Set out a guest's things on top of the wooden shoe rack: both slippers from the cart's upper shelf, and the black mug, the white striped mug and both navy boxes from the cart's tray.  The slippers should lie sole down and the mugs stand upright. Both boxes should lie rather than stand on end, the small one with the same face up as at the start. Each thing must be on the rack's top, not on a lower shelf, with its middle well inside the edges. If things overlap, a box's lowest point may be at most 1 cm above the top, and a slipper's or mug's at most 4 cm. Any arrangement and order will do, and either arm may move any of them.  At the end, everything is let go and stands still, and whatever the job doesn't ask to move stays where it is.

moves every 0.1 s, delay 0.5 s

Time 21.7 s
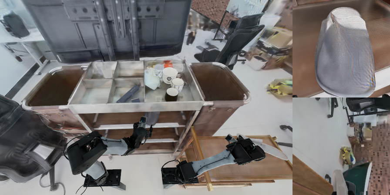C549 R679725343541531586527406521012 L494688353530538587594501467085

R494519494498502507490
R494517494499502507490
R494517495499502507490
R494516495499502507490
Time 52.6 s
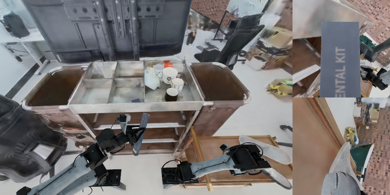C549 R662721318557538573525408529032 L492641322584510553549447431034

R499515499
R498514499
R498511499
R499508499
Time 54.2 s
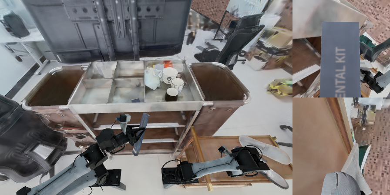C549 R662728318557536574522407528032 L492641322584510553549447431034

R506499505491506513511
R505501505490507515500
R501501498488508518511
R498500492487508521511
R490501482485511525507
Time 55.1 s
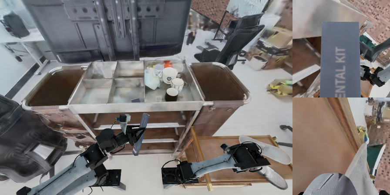C549 R666728320553552567537415537081 L492641322584510553549447431034

R479447487494507514485
R470439497496507513490
R460437504497508514500
R446442508497509517500
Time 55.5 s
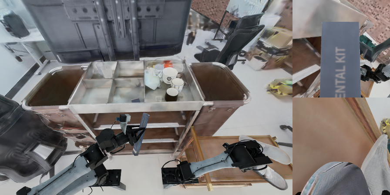C549 R662727314545571554557430543081 L492641322584510553549447431034

R434450513497509519500
R426460512497509521500
R423465508497510521500
R423466505497511520500
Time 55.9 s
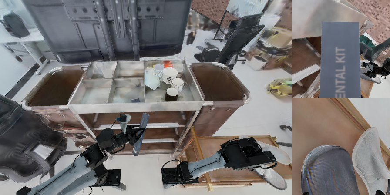C549 R658708312543576549565436542068 L492641322584510553549447431034

R423466505497512518500
R422467504497512517500
R421469502497512516500
R421472499497512516500
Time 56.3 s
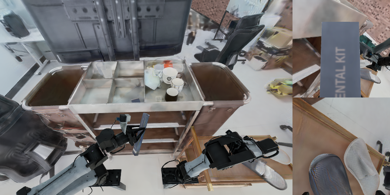C549 R642689318538579548572442538068 L492641322584510553549447431034

R421474497497512516500
R429479494497512516500
R439482491498512514500
R448482490498512512500
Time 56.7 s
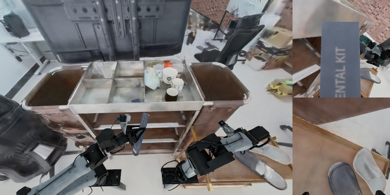C549 R622674324533582547579449533068 L492641322584510553549447431034

R460486489498510509500
R461484490499509509500
R460483491499509509500
R455479493500508509500
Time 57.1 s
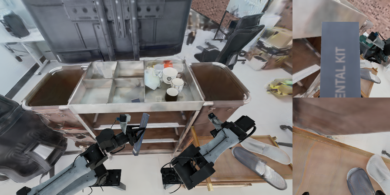C549 R602665327527584547586457528068 L492641322584510553549447431034

R462482491500508507500
R463482489500509508500
R461483489499509510500
R457480491500508511500
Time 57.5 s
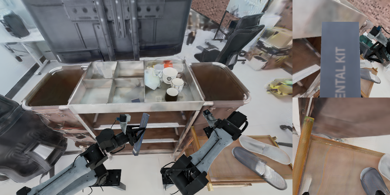C549 R591660327523586546590464523068 L492641322584510553549447431034

R465484489500508509500
R465485487500508510500
R463485487499508511500
R457481489499507512500
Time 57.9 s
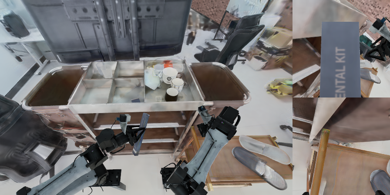C549 R580653328518586548593469519068 L492641322584510553549447431034

R466484488499507510500
R468485486499507511500
R467486486499507512500
R460482487500505513500
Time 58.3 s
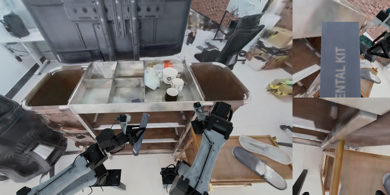C549 R568647329511586551596478517068 L492641322584510553549447431034

R468485488499506511500
R463481486499507516500
R455475485500507520500
R451473483500505522500
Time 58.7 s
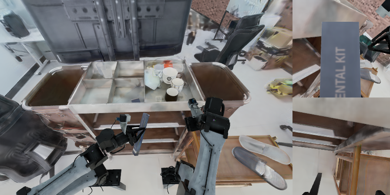C549 R557641330502585552598488516068 L492641322584510553549447431034

R455476482499505523500
R463482482496506521500
R463484481495505521500
R462484481495504521500
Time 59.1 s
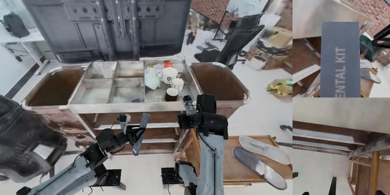C549 R543633329490583555599501517068 L492641322584510553549447431034

R467486481495504520500
R467487483495504520500
R468487487496504520500
R469486489497503519500
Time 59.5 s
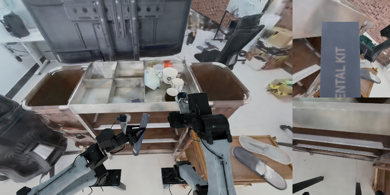C549 R528625326471578556596522518068 L492641322584510553549447431034

R482489493498504514500
R487498499499505509500
R489504502499504506500
R489507503500503504500
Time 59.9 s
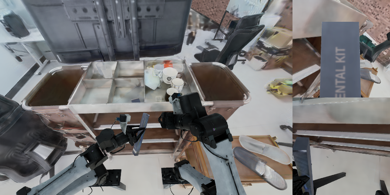C549 R516623321456575550589541518068 L492641322584510553549447431034

R493505505501504503500
R495503505502504503500
R497502505503504502500
R498502504503503502500
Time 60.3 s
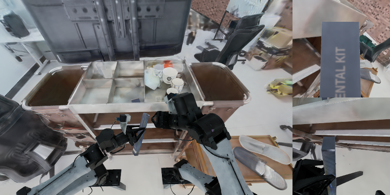C549 R508622320447571547584552516068 L492641322584510553549447431034

R498501503503503501500
R498501503503503501500
R500500501503503501500
R503500501503503500500
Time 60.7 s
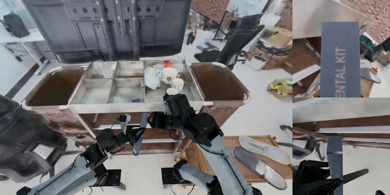C549 R504624322445570545582555514068 L492641322584510553549447431034

R505499501503503500500
R506499500503503500500
R506499499503503500500
R506499499503503499500
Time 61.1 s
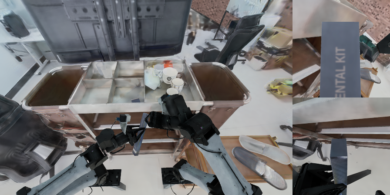C549 R502625322444570545581556515068 L492641322584510553549447431034

R505498499503502499500
R503499500
hold
hold
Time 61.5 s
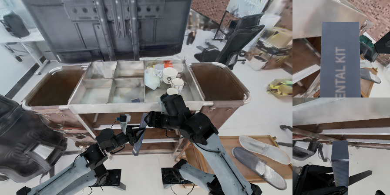C549 R502626323444569546581557514068 L492641322584510553549447431034

hold
hold
hold
R491509506500500500489
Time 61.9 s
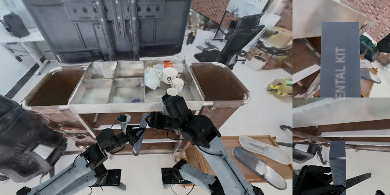C549 R503625323445568548582556514068 L492641322584510553549447431034

R484515512500500500489
R481518516500500500493
R484511517
R486508516
R488507514
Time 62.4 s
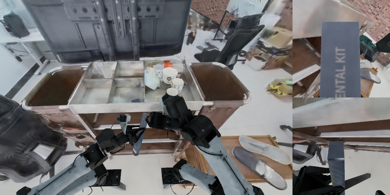C549 R503626323445568549582556514064 L492641322584510553549447431034

R490507512
R492504510
R493504508
R493505507
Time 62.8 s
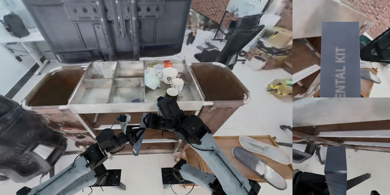C549 R497632326445569547582555515059 L492641322584510553549447431034

R495504506
R495504506
R495505506
R496505505499501500460
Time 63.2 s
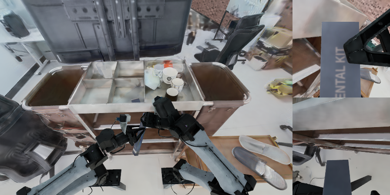C549 R495634329445568548582555515059 L492641322584510553549447431034

R497503504499501500460
R499501503499500500460
R500501502500501500479
R499501502499501501485
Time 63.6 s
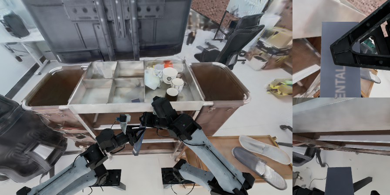C549 R494635330445568549582555515059 L492641322584510553549447431034

R499501502499501501486
R499501502499500501486
R499500502499500501486
R499501501
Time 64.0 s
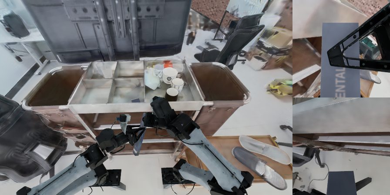C549 R493636331446568549582555515015 L492641322584510553550447431034

R498500501
R498500501
hold
hold
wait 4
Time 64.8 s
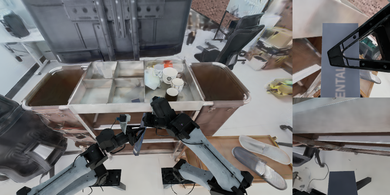C549 R493636331446569548582555515015 L492642322584510553550447432034

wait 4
L500499500501501500538
L500499500501501500538
L501499499501501500532
R503499498
R505499497502500498490
R505499498502500498490
R505499498502500498490
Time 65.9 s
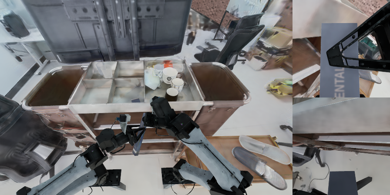C549 R492637331445569547581557513014 L492641322584510553550448430069

R519501499501501498490 L493500496
R533503499500502498490 L487499492
R538504498499503498490 L484500490
R538508493496504500490 L478503489497499502500
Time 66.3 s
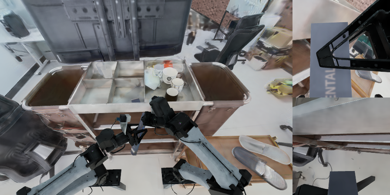C549 R492636331444568547581557513014 L492641322585510552549449430070

R536513491494504502490 L474507489495499505500
R539516491492507503490 L470508487494499507500
R525514490493503502490 L479507489495500506500
R522513490493505504490 L481498492494499511500
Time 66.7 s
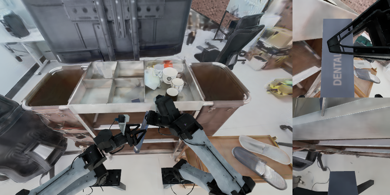C549 R501634333447566554581557510014 L490638319585506552548449428070

R524515491492508507490 L481493496493498517500
R524515493492509506490 L482491499494497516500
R526516493491511508490 L487490505492497520500
R525518493491512509490 L492494509489497525500
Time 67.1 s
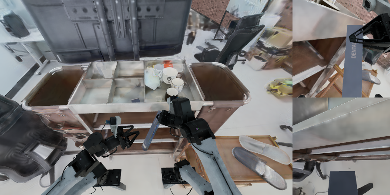C549 R516635333453566559581559498014 L481637317583507555550449431070

R519517494492509508490 L494497509491497521500
R518519495492510509490 L494494514493495522500
R520519496492511511490 L492495517492494525500
R516516496493510509490 L492490513495494520500
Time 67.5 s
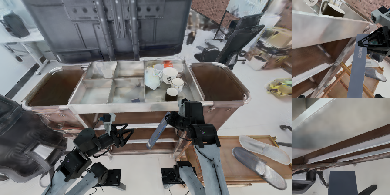C549 R524636332457565563577563487014 L476630317580518558558453434070

R517518496493511510490 L495490519495494522460
R518519497493511512490 L493497520493493526460
R516518497494510511490 L491492514496494521460
R516518497494511511490 L492493521496494522468
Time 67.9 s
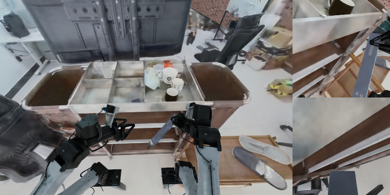C549 R535641332465566566568567470014 L476623322573537557569460439070

R516520498493511513490 L490502524494493526477
R515518499494510512490 L490496520496494522500
R516518499494510513490 L489502525497495521500
R514518498495510513490 L485512526496495521500
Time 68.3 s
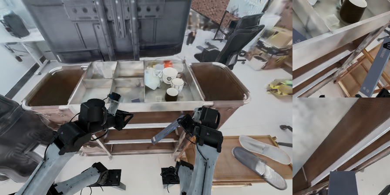C549 R545645332473567569556569455014 L478615330563551559577472443023

R516518498495511514490 L486508532497495520500
R520521497495514514490 L486513538498496517500
R522521497495515516490 L486518539498497513500
R518519497496512514490 L486517529498498510500
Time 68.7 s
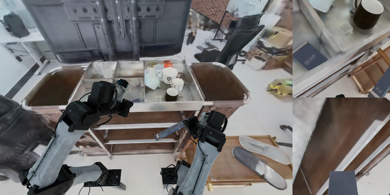C549 R551649332477568570545571446014 L479613339549563560584484447000

R521519496497514515490 L491509516499499506500
R524521495497515516490 L495501505501501503500
R517517496498512514490 L496498501
R518518495498513514490 L495497501
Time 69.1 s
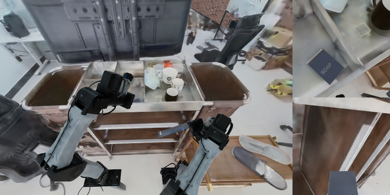C549 R559655331482570570529571436014 L478615351538571560587495451000

R520521494498515515490 L495498500
R515517494499512514490 L495498500
R518520492498514515490 L496499499
R520521490498515516490 L497498499
